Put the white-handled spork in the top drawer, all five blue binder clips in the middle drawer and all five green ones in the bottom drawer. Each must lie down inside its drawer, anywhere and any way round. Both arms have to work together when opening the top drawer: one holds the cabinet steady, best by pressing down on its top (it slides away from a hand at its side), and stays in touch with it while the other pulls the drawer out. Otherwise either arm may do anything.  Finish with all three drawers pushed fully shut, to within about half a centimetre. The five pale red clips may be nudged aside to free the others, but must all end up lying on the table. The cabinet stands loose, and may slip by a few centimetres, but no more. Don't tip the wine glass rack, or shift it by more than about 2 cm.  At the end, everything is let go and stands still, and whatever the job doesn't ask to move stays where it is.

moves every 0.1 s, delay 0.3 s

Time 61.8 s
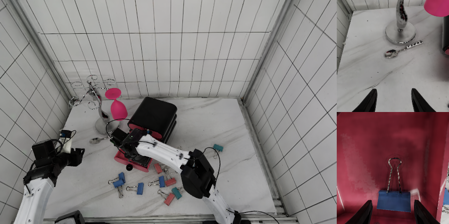C550 R467700348499596527592512463060 L397689352506566575600500493051

R506496490499498490500
R500503487502495488500
R488506478508489486500
R474504469512483486500
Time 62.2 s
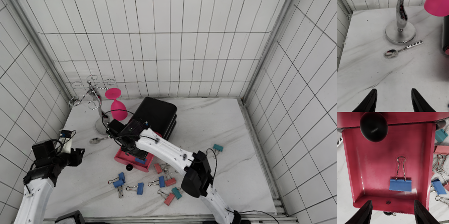C550 R466688349496596528592515463060 L397689352506566575600500493051

R458499460519477488505
R448496457525474491505
R446499460528474493506
R443501466529475495500
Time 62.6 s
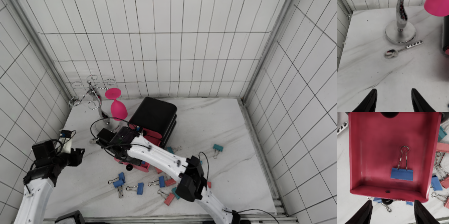C550 R460687340500594534597509475060 L397689352506566575600500493051

R456515483526479496500
R469528494523483495500
R485547510518489496500
R488547519515492503500
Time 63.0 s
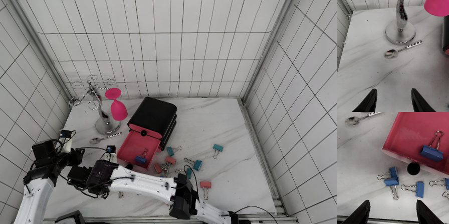C550 R443687322491585552600505508066 L397689352506566575600500493051

R485534520512494509500
R481523520511496512500
R479509517509498512500
R483504513508499510500
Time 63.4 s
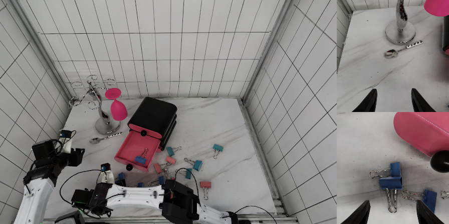C550 R443710320495579560597489523067 L397689352506566575600500493051

R488497509506500507500
R493496508505501504500
R496494507503502503500
R499495506501502502500
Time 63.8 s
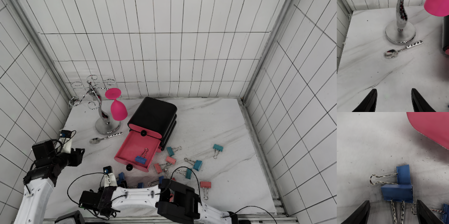C550 R440718323487576563596495526067 L397689352506566575600500493051

R499495506
R499496506
R498496504
R498495503
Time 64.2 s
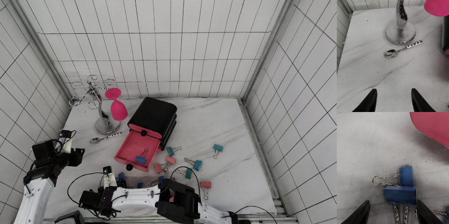C550 R439718323486576564597496526067 L397689352506566575600500493051

R498496503
R498495503
R498496503
R498496503
R498496503
R498495503
R498495503
R498496503
R498496503
R505501503502504498500
R512506503504506496500
R512511508504508498500
R510517513504510501500
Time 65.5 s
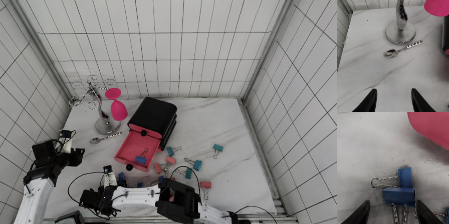C550 R439718324486576564597496525067 L397689352506566575600500493051

R507524515504509502500
R505529517504509502500
R502529514503506501500
R501526511502504500500
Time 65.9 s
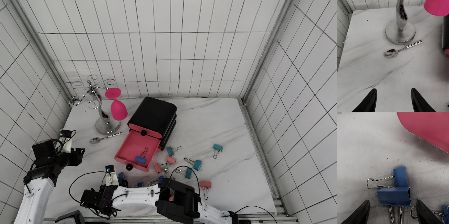C550 R441719325489575565598497521067 L397689352506566575600500493051

R500520507
R500516504501502500500
R501516502
R502515501
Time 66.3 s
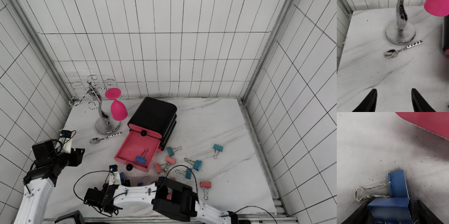C550 R442725328490575566599498516067 L397689352506566575600500493051

R503515501500501498460
R503515501500501497460
R503516501500501497460
R503516501500501497460
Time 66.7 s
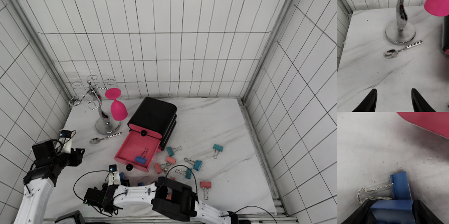C550 R441725328489574566599500516060 L397689352506566575600500493051

R503515501500501497460
R503502500
R503487498500500497490
R502473493498499497490
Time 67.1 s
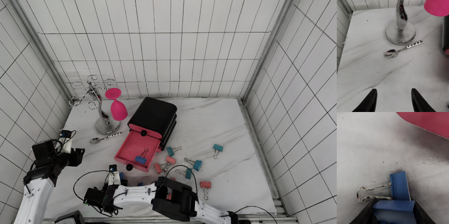C550 R441725328489574566599500516053 L397689352506566575600500493051

R499460489496498499490
R499439486494497501490
R501422482494497501490
R510412488494497501490
R522413495495498499490
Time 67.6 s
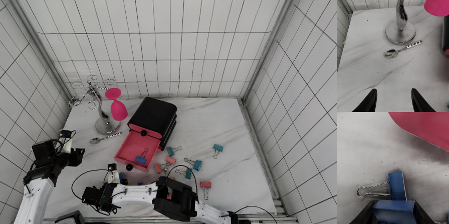C550 R442720327492576564599496517053 L397689352506566575600500493051

R541430510496502496490
R551445522498505494490
R558466542498513495490
R558478553497519497490
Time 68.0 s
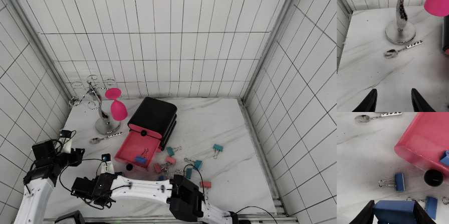C550 R441695325486579560598503519053 L397689352506566575600500493051

R553500560495524497490
R547516562494528496490
R536521554494525498490
R528527545494522498490
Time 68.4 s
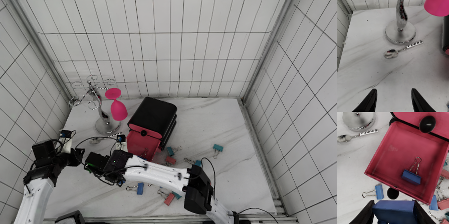C550 R458684339498581559600499504053 L397689352506566575600500493051

R519527527494514498490
R510519514496509499490
R502511504498504500490
R498507500
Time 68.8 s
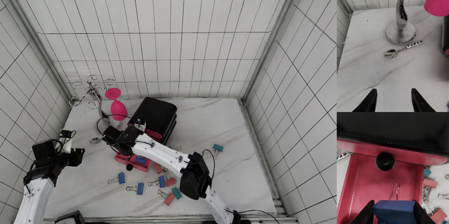C550 R471688359514583554597498477053 L397689352506566575600500493051

R497503501502501500490
R496501502504500500490
R496501502503500500490
R497500501503500499490
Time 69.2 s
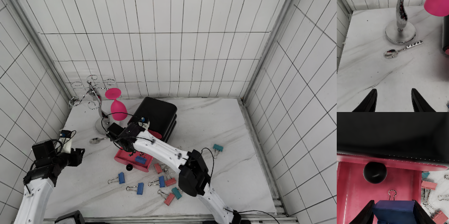C550 R473690362517584552596497473053 L397689352506566575600500493051

R498498501503500499490
R498498501503501499490
R498498502503501499490
R498498502503501499490
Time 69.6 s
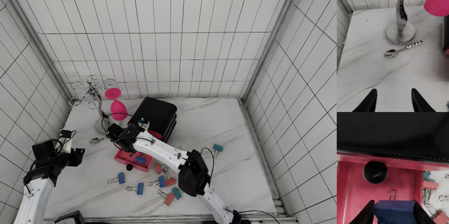C550 R473691362517584552596497473053 L397689352506566575600500493051

R498497502503501499490
R498498502503501499490
R498498502503501499490
R498499502503501499490
R498499502503501499490
R498499502503501499490
R498499502503501499490
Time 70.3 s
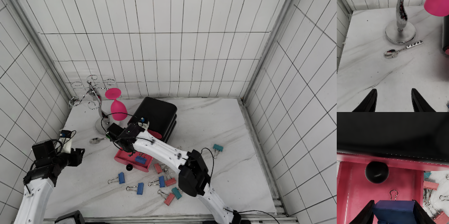C550 R472690362516584552596498473053 L397689352506566575600500493051

R498500504504501500490
R498501506506501500490
R501508508505501500490
R504513509504502499490
R505515510503501500490
R504512511504501501490
R503511510502500502490
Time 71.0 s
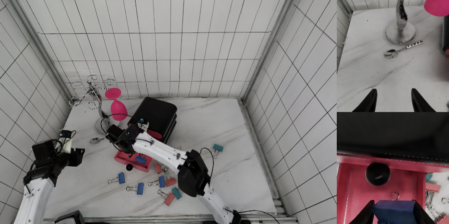C550 R472693363517582554596497473053 L397689352506566575600500493051

R502506510502500503490
R502500509502500503490
R502499506
R502497504
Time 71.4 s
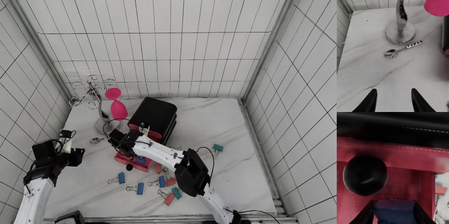C550 R473700364519582554596496472053 L397689352506566575600500493051

R502496502
R502496502
R502496501
R503496501500499500514
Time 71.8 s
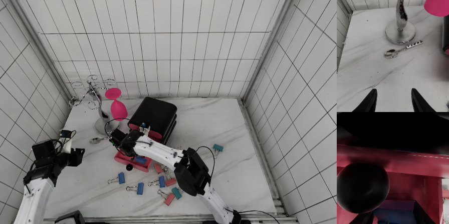C550 R472702365518582555596498472053 L397689352506566575600500493051

R503496500500499500508
R503496500500499500507
R503496500
R504496500
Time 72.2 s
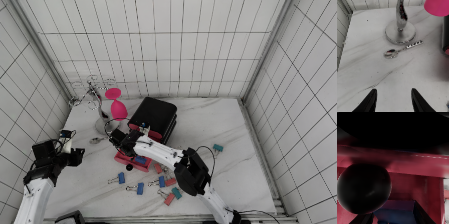C550 R472702365517582555596499472057 L397689352506566575600500493051

R504496500
R503495500
R502488495499499500500
R501482489497499500500
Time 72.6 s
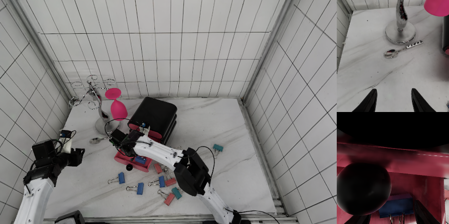C550 R472703365518582555596498472061 L397689352506566575600500493051

R499475486497499500500
R497469484497500500500
R497472484
R500478485497500498500
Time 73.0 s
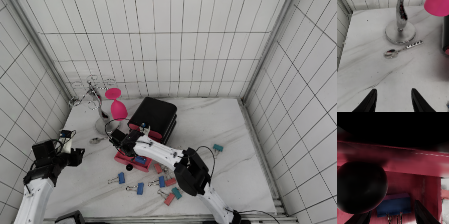C550 R473701365518582555596497472061 L397689352506566575600500493051

R502492487496496499500
R501500488496490501500
R506502486496480501500
R509491485497471503500
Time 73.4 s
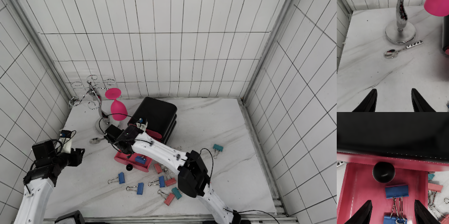C550 R470690362515581556596500474061 L397689352506566575600500493051

R508480484499460505500
R505477483500452505500
R504481481500446503506
R502487479501443501506
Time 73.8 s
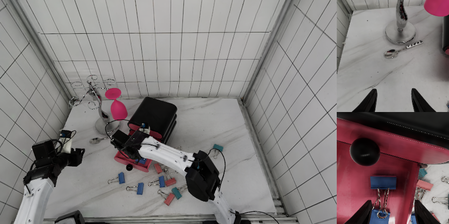C550 R477693356511584552599493491061 L397689352506566575600500493051

R500496476501441500505
R500502474502439500500
R501511472502439500500
R502518471503438500500
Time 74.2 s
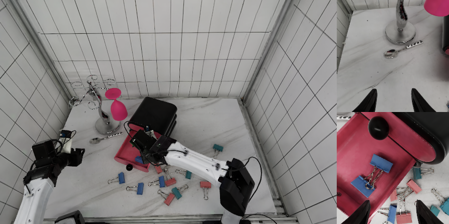C550 R484689349486586549593494537066 L397689352506566575600500493051

R502524469504438501500
R502527468505437502500
R500527469505439503500
R500527470506442505500
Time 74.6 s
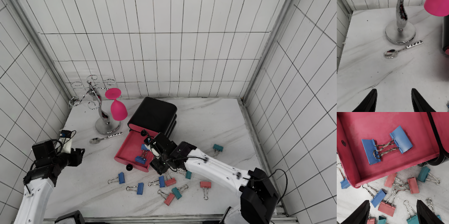C550 R491695341468588534560491580067 L397689352506566575600500493051

R497524475505451506500
R496523478505460507500
R492518485503472507500
R491518490500481506500
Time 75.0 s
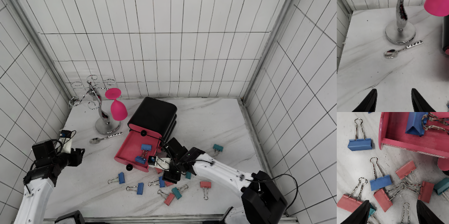C550 R496707332459590514512489599067 L397689352506566575600500493051

R491511494499488505500
R492506495498493505500
R494500495498496504500
R496498495498498502500
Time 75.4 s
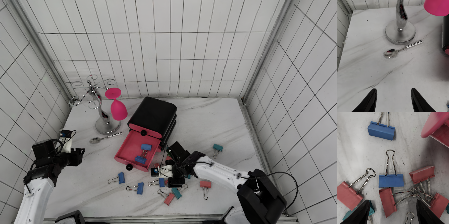C550 R497713329455589506487486598067 L397689352506566575600500493051

R497499495497498502500
R497499495497498502500
R497499496497498502500
R497499496497498502500
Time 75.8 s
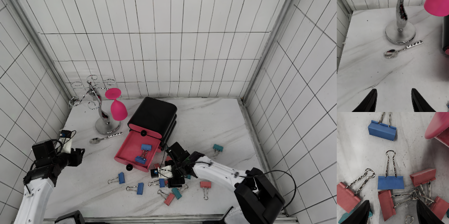C550 R497714329455589506484486598067 L397689352506566575600500493051

R497498496498498502500
R496498496498498502500
R496498496498498502500
R497498497498498503500
R497498497498498503500
R497498497498498503500
R496498496498498503500
R496498496498498502500
R496498496498498502500
R495505497498499502500
R494511498498500501500
R492518499498501501500
R491524499498502500500
R490526499498503501500
R489525501499503502500
R489520501499503503500
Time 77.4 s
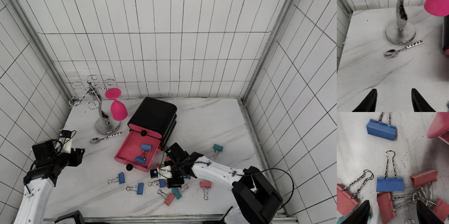C550 R496717329455589506484486598067 L397689352506566575600500493051

R490516501499502503500
R491511500499501503500
R493509498
R496509496
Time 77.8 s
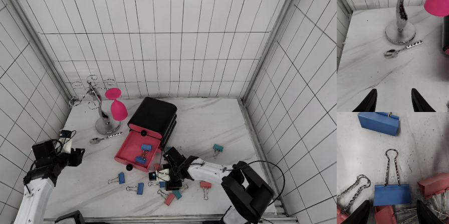C550 R494724329456590506486486598067 L397689352506566575600500493051

R498509494496500500500
R500510493496500500460
R500509493496500500460
R500508493496500500460
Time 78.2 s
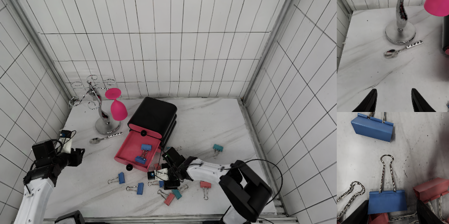C550 R492724330453588508487484598067 L397689352506566575600500493051

R500509493496500500460
R500509493496500500460
R500501492496500499490
R500492491496501499490
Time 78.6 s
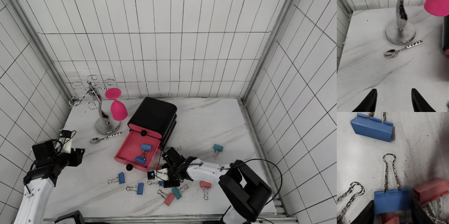C550 R492724331453588508487484598051 L397689352506566575600500493051

R499480489497501499490
R497468488497501499490
R492447489498504501490
R488434489498507501490
R486425485496513501490
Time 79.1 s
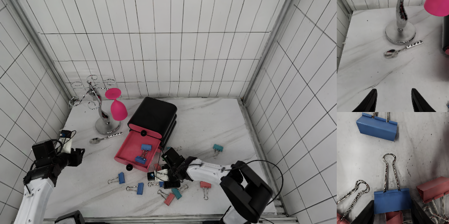C550 R492722329455589507487486598051 L397689352506566575600500493051

R486424482493518500490
R485442488490527498490
R485460495487535496490
R483483507485545497490
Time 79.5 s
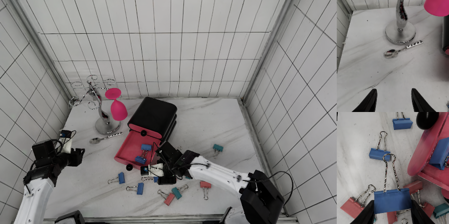C550 R486700327453587512492483598051 L397689352506566575600500493051

R479499517485552498490
R477506524487558501490
R473503528489560505490
R470499531492562509490
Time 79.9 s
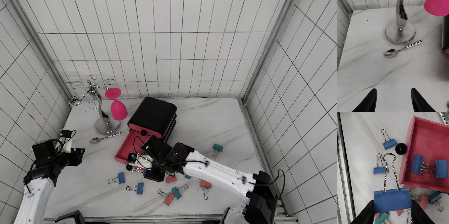C550 R478685327457588519522490597051 L397689352506566575600500493051

R469497532494562511490
R470498532496563512490
R471499531497562512490
R476502536499562512490
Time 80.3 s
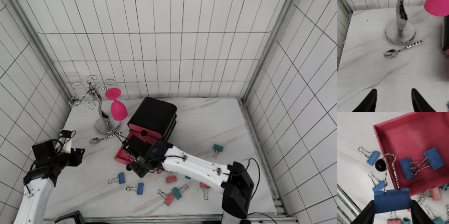C550 R469686334469590530570500572051 L397689352506566575600500493051

R480504540500561511490
R493509545501555509490
R505513548501549507490
R515516536500536503490
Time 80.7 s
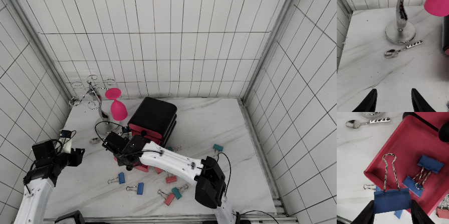C550 R456685345480588543597511522051 L397689352506566575600500493051

R518514529501525500490
R515511514501515498490
R508506506501508498490
R498504500500503501490
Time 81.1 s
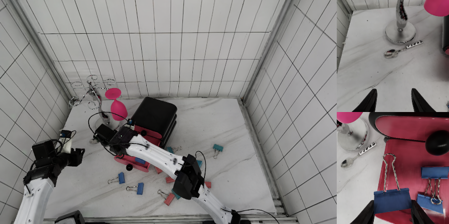C550 R453688358492586550596520480051 L397689352506566575600500493051

R492503497500500502490
R492504497
R492504498
R494504499
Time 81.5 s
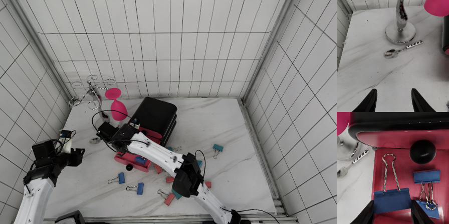C550 R456689360496587550594520473051 L397689352506566575600500493051

R495504499
R495504500
R495504500
R495504499
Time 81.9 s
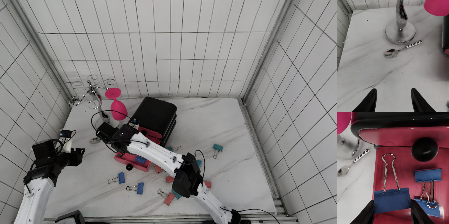C550 R455689359495586550594520473051 L397689352506566575600500493051

R495504499
R495504500
R495504499
R495504499
R495504500
R495504500
R493505501500500503490
R491506502501500504490
R492515502500500504490
R493519501500500504490
R494519501501500505490
R493514503502500507490
R492506505503500508490
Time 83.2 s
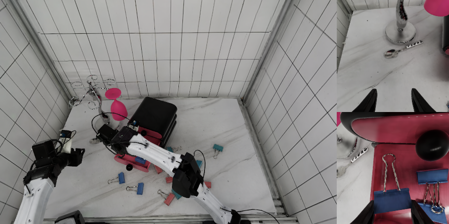C550 R455695359496587549594519473051 L397689352506566575600500493051

R492501506504501508490
R492500505503500507490
R495502503502500505490
R496503502501500503490
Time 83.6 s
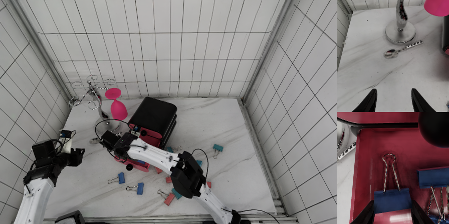C550 R455703359496587549594519473051 L397689352506566575600500493051

R496503501
R497504500
R498505500
R498505500499501501514
